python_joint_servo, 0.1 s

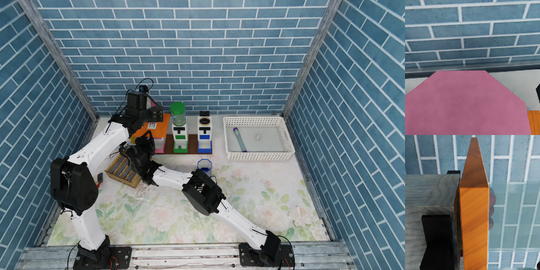R joints 58 154 126 31 63 -93, 471 173 170, 100 -8 1, -1 0 100, 6. L joints -19 109 98 -22 -13 -9, 539 164 248, 85 -5 -53, -6 -100 1, 91. Camera -120 -62 867, 64 -1 -77, -1 -100 0
right.servo_j([1.019, 2.691, 2.203, 0.539, 1.096, -1.622])
right.gripper.move(0.006)
left.servo_j([-0.325, 1.899, 1.709, -0.383, -0.218, -0.150])
left.gripper.move(0.091)

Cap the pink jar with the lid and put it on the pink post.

right.servo_j([1.013, 2.694, 2.180, 0.556, 1.089, -1.620])
right.gripper.move(0.000)
left.servo_j([-0.307, 1.933, 1.730, -0.367, -0.194, -0.126])
left.gripper.move(0.092)
